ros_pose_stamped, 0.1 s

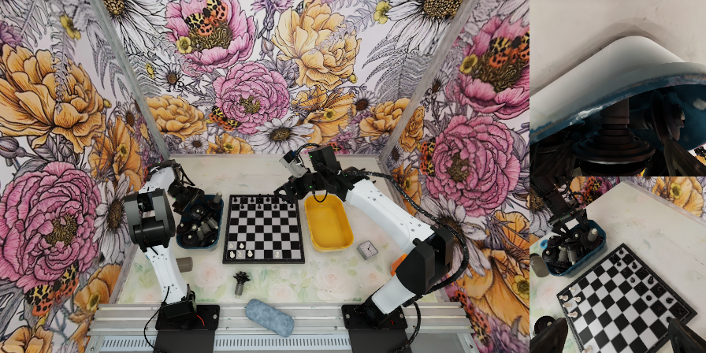R 352 -14 260, 36 68 -64, 78 -59 -20, 92. L 376 331 72, -2 -35 -94, 86 -49 16, 77. Camera -129 61 887, 64 -1 -77, 0 -100 1
right_pose: {position: {x: 0.3522, y: -0.0141, z: 0.2598}, orientation: {x: -0.828, y: -0.364, z: -0.332, w: 0.267}}
right_gripper: {position: 0.0916}
left_pose: {position: {x: 0.3760, y: 0.3315, z: 0.0718}, orientation: {x: 0.857, y: 0.483, z: -0.098, w: 0.150}}
left_gripper: {position: 0.0767}

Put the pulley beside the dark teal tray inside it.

right_pose: {position: {x: 0.3522, y: -0.0139, z: 0.2598}, orientation: {x: -0.828, y: -0.365, z: -0.332, w: 0.266}}
right_gripper: {position: 0.0922}
left_pose: {position: {x: 0.3739, y: 0.3305, z: 0.0699}, orientation: {x: 0.857, y: 0.482, z: -0.105, w: 0.150}}
left_gripper: {position: 0.0755}
